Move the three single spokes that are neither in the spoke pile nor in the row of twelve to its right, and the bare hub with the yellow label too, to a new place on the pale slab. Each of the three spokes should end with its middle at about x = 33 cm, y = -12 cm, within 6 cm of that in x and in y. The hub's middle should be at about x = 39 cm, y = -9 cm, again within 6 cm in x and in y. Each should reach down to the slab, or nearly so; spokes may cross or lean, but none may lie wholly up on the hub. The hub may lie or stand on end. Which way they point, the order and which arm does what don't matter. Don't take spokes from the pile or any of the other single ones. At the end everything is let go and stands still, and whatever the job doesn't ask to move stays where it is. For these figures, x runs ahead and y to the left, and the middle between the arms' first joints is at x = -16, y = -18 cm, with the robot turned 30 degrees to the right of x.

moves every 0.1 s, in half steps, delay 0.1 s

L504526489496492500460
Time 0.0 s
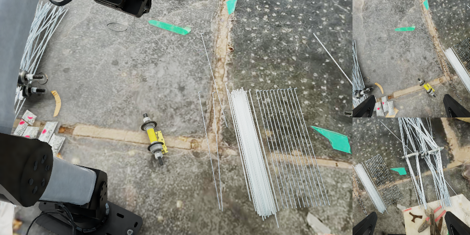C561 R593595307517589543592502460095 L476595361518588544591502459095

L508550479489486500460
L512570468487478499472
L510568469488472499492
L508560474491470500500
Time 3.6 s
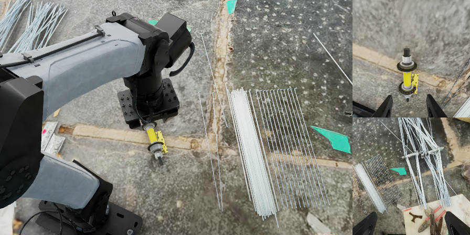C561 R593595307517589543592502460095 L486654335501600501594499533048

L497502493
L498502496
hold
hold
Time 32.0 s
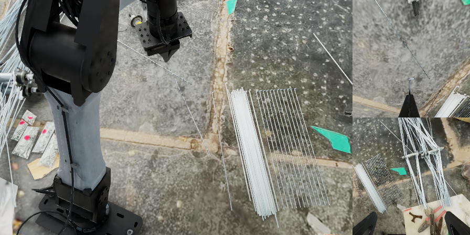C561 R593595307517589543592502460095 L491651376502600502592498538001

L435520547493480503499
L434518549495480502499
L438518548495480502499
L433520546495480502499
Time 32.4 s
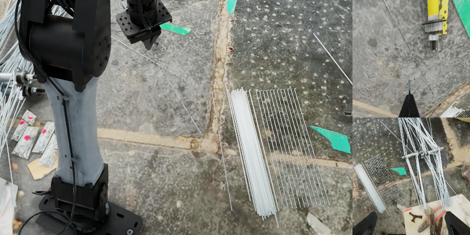C561 R593595307517589543592502460095 L480651385501600502587498549001

L432520548493480503499
L435520545492480501499
L435522545492476501499
L435524540492472501499
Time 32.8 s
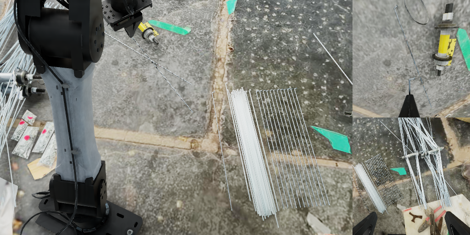C561 R593595307517589543592502460095 L470650394501600503581498559001

L437534539492470501499
L437542539492466501499
L444560532492464501499
L455570527492466501499
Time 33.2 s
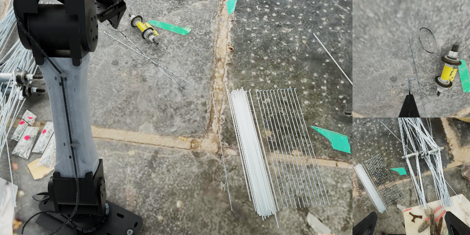C561 R593595307517589543592502460095 L460652401501600502572498569001

L469564518494472501499
L480562518496478502499
L486556517498482501499
L487556515498484501499
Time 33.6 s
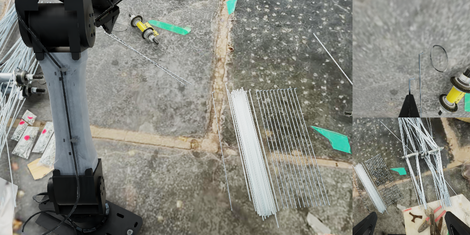C561 R593595307517589543592502460095 L456658403501600500564500577001

L489556509498486501499
L487556506496486502499
L489554500496488502499
L489550500496490500499
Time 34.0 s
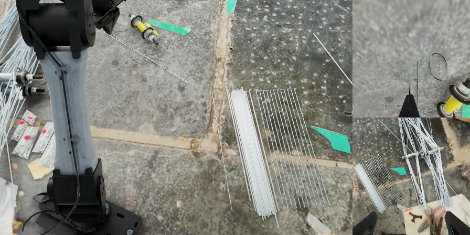C561 R593595307517589543592502460095 L455661405501600502560498580001

L490552498494492501499
L490552498494494501499
L492554497494494501499
L493550494494494501514
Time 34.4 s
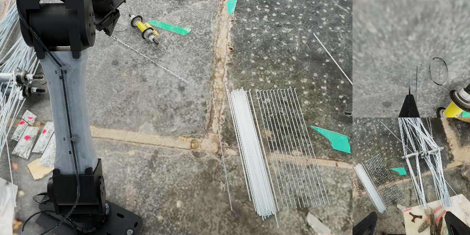C561 R593595307517589543592502460095 L455663405501600502559498581001

L493544494494494501514
L493540494494494501511
L493538494494494501500
L493538494494494501500
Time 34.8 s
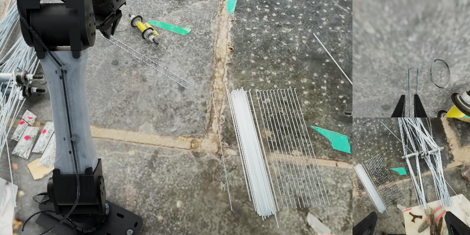C561 R593595307517589543592502460095 L455664405501600502559498581014

L492538493492494501500
L493534494494496501500
L494520496
L496506500
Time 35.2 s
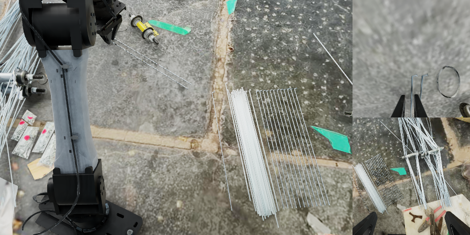C561 R593595307517589543592502460095 L454669405501600499558500582014

L499498503
hold
hold
hold
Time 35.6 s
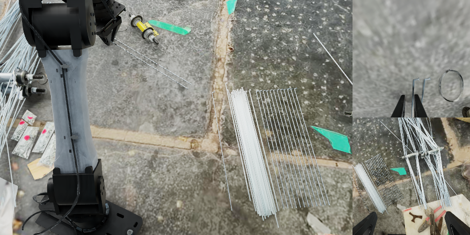C561 R593595307517589543592502460095 L454670405501600499557500582014

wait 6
L500484500
L500470500
L510448489500506500500
L520428480500512500500
L538428463503516501500
L556432449504522500500
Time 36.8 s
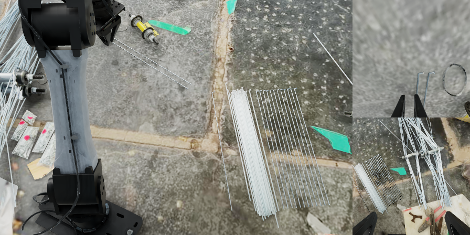C561 R593595307517589543592502460095 L454667402501600497558502582014

L565446440504524500500
L569466443504524500517
L564478447506522499517
L561482451508522499509
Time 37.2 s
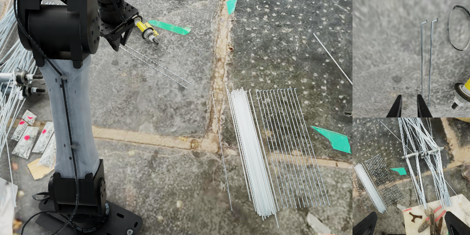C561 R593595307517589543592502460095 L464661392500600495566504575026

L562480452510522498500
L565478455510522498500
L564480456510520498500
L565482453510520498500
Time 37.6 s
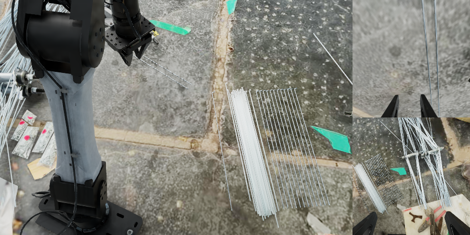C561 R593595307517589543592502460095 L473661381499600495574504567031

L565484449508520499500
L562484452508518499500
L564484452507518497500
L562484448507516497500
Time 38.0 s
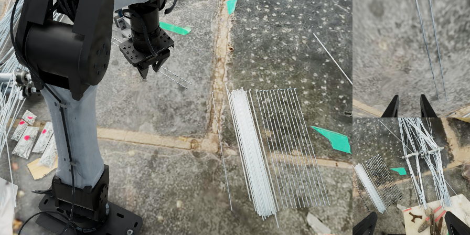C561 R593595307517589543592502460095 L483660371499600496582503558031

L560486449507516497500
L564486447507516497500
L566486446507516497500
L563488445507514497500
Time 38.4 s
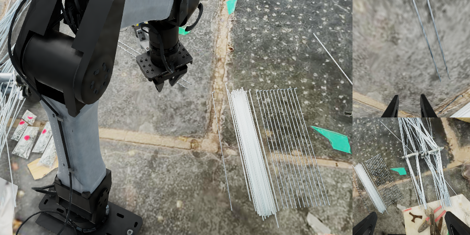C561 R593595307517589543592502460095 L492660363499600496587503550031

L562488443505514496500
L560488444505514496500
L559488447505514496500
L560488444505516496500
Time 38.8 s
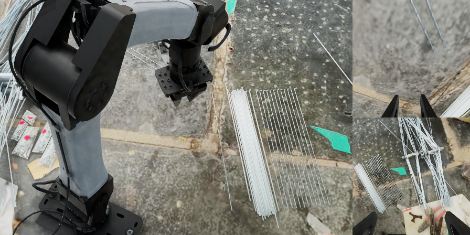C561 R593595307517589543592502460095 L503660352498600497592503539031

L560488444505520496500
L561490442505522496500
L561490442503524497500
L560496442503524497500
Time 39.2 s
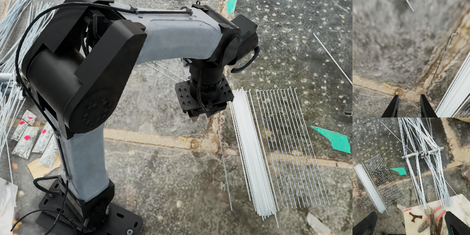C561 R593595307517589543592502460095 L512660342498600498596502527031

L557502446503522497500
L541502464503514497500
L531518475501510497500
L523530483501508497500
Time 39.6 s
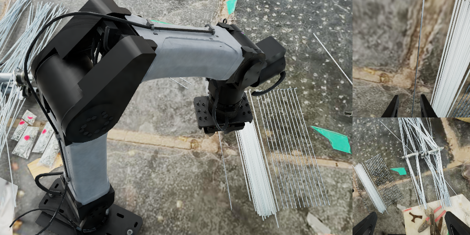C561 R593595307517589543592502460095 L520660334499600499599501514031

L520538482500508500500
L518534481500508500500
L516528491
L509524496
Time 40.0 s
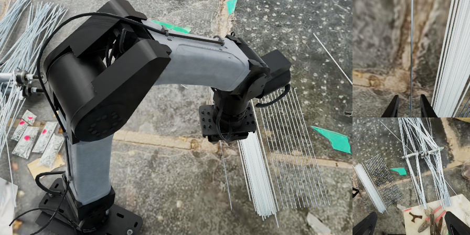C561 R593595307517589543592502460095 L522665331499600499599501511031

L505524498
L505520498
L505520498
L505520498
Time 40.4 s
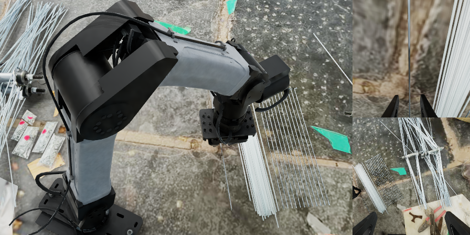C561 R593595307517589543592502460095 L523668331499600499599501510031

L503522497
L503516497
L503510497
L503508497
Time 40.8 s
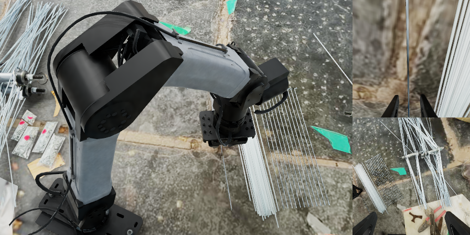C561 R593595307517589543592502460095 L523670331500600499599501510031

L503508497
L503508497
L503508497
L503508497
L503508497
L503508497
L503508497
L503508497
L502508495
L500506496
L500508496
L500506496
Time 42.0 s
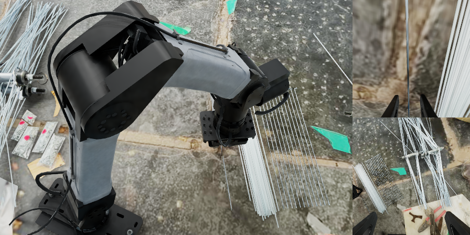C561 R593595307517589543592502460095 L523670331499600500599501510031

L500506496
L500504496
L500502496
L500502496497500499468
L500502496497500499468
L500502496497500499488
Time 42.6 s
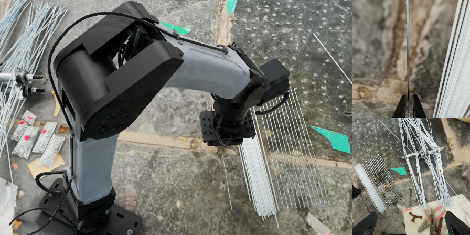C561 R593595307517589543592502460095 L523670331499600500599501510006

L500502496
L500502496
L500502496
L500488496
L498476496
L492446506
L483416516
L485418516
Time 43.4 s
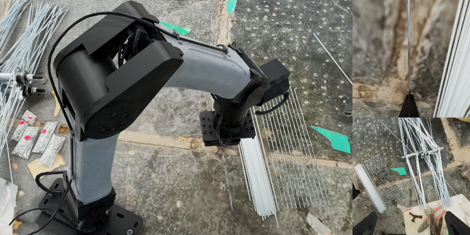C561 R593595307517589543592502460095 L523669331498600499599502510001

L491430515
L493452510
L494464507
L500464509
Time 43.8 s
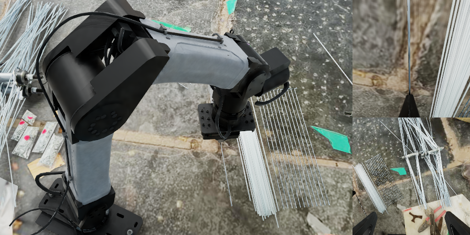C561 R593595307517589543592502460095 L521664332498600498599502510001

L500464511
L502466510504500494499
L503476507
L501488502
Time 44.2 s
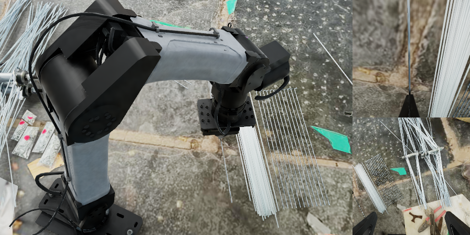C561 R593595307517589543592502460095 L521660333500600499599501510001

hold
hold
hold
hold
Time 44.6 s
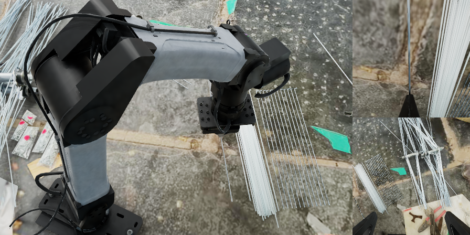C561 R593595307517589543592502460095 L521659333500600499600500510001

L481502522500494500499
L463502541500486500499
L446500560500478500499
L438500561501476502499
L441502553501480502499
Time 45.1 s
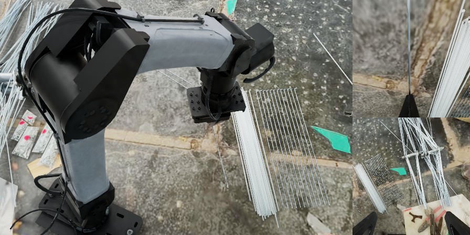C561 R593595307517589543592502460095 L516659340501600499598500520001

L440504551499480503499
L438504552499480503499
L440504551499480503499
L441504555499480503499
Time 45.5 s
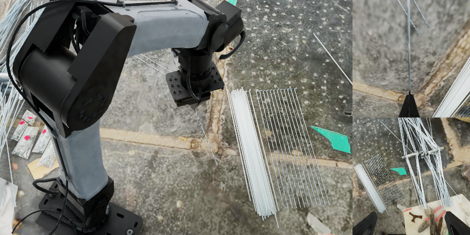C561 R593595307517589543592502460095 L506659350501600500594499533001

L443504559499480503499
L446506560499480503499
L445510558497480503499
L442514557495480504499
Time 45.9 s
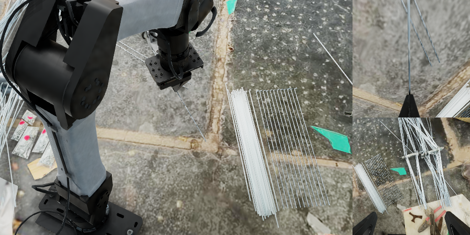C561 R593595307517589543592502460095 L496657361502600501589498546001

L446512555495480502499
L446512555495474502499
L447512552495472502499
L445516553495468502499
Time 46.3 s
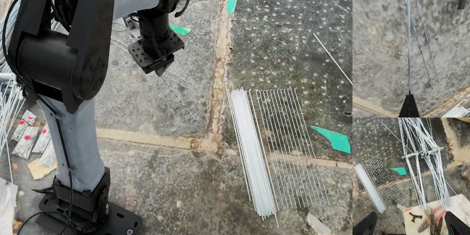C561 R593595307517589543592502460095 L487657371501600501582498558001

L445518553495464502499
L448526550495462502499
L453532543495464502499
L466532531495470502499
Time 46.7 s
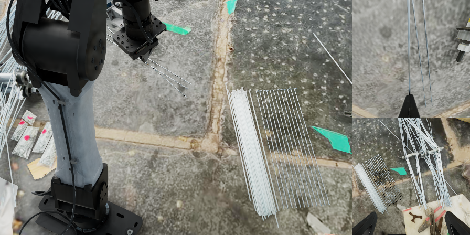C561 R593595307517589543592502460095 L478658381501600501570498571001

L477538521495478502499
L485542516496482502499
L491544513496486502499
L491542513498488501499
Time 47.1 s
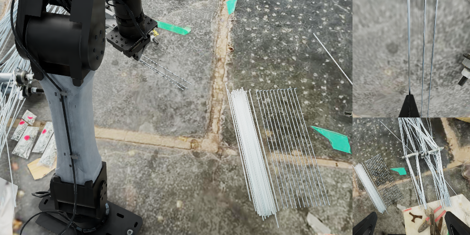C561 R593595307517589543592502460095 L474661384501600500562500578001

L492540512498488501499
L493538510498490501499
L496534506498492501499
L497536503498494501499
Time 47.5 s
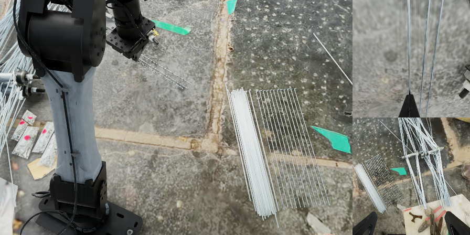C561 R593595307517589543592502460095 L473664386501600500559499581001

L498538501496494502499
L498542496496494502499
L497540493495496502514
L496534491495496502514
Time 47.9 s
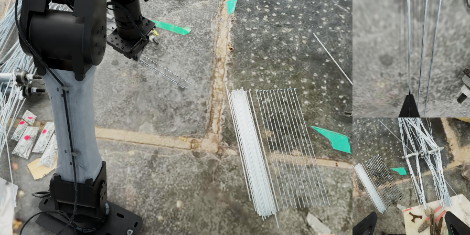C561 R593595307517589543592502460095 L473665387501600502559498581002

L498530495495496502511
L497528493495496502500
L497528493495496502500
L497528493495496502500
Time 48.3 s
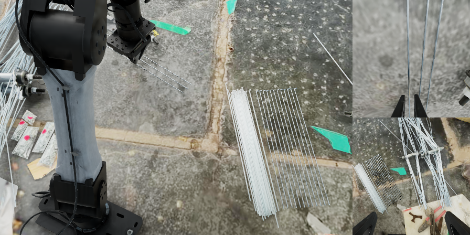C561 R593595307517589543592502460095 L473666387501600502558498581014

L497524493495498502500
L498516495
L499506498
hold
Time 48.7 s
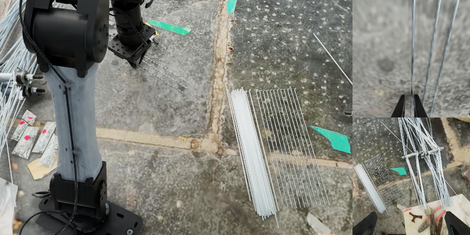C561 R593595307517589543592502460095 L473669386501600499557501582014

hold
hold
L497476499
L499454498
L499426492
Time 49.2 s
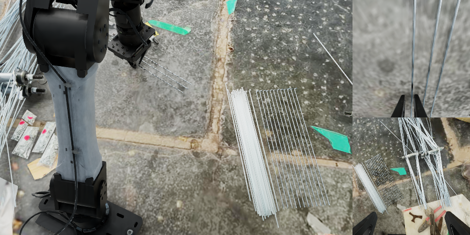C561 R593595307517589543592502460095 L473669386500600498557501582014

L498398490
L495384474504500498525
L494378461504500498525
L495410465502500499513
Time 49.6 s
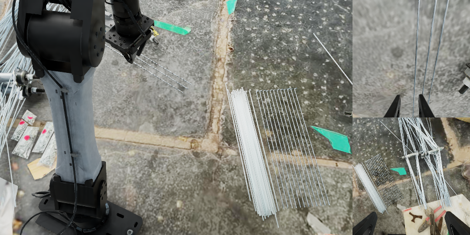C561 R593595307517589543592502460095 L472661384500600498557502582026

L496444477
L500470489
L500478496
L499478498
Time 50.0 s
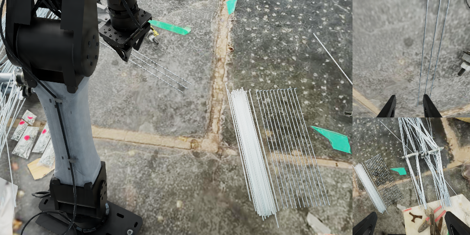C561 R593595307517589543592502460095 L472653380500600497557502582039

L500478500
L501478502
L502480504
L502484504
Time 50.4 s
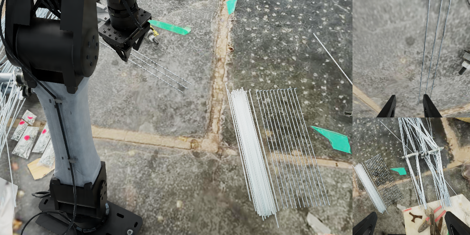C561 R593595307517589543592502460095 L472652380500600497557503582039

L501492502
hold
hold
hold
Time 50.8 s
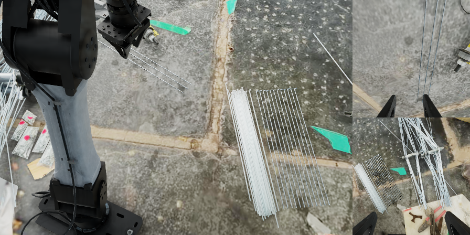C561 R593595307517589543592502460095 L472650380500600499557501582039

hold
hold
hold
hold
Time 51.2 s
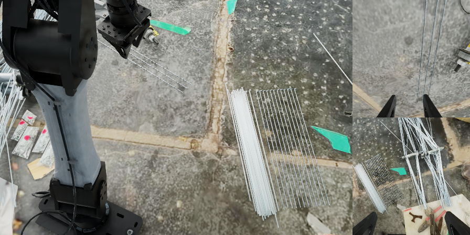C561 R593595307517589543592502460095 L472650380500600499557501582039

hold
hold
hold
hold
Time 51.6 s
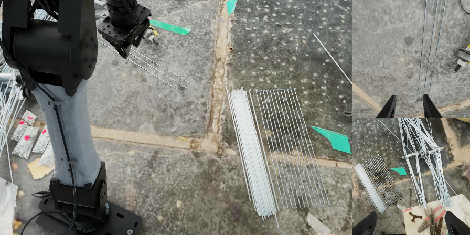C561 R593595307517589543592502460095 L472650380500600499557501582039

hold
hold
hold
hold
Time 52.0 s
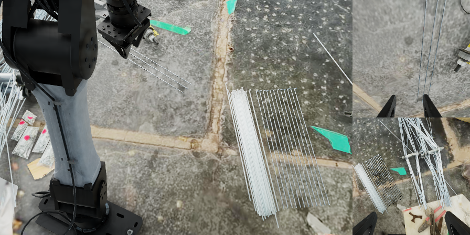C561 R593595307517589543592502460095 L472650380500600499557501582039

done
